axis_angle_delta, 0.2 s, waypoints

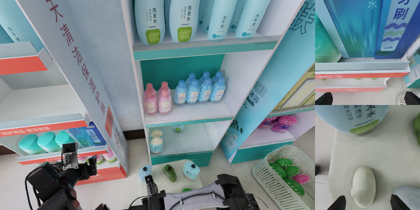R 56 89 89, 41 6 -91, 23 -97 3, 60. L 190 367 309, 84 1 -55, 1 -100 -1, 92. Camera -76 63 884, 68 -4 -73, -10 -99 -3

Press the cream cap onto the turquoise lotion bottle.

right position: 0.0 0.5 -2.5; rotation: 0.85 0.05 -0.53 1.6; gripper: 6.0
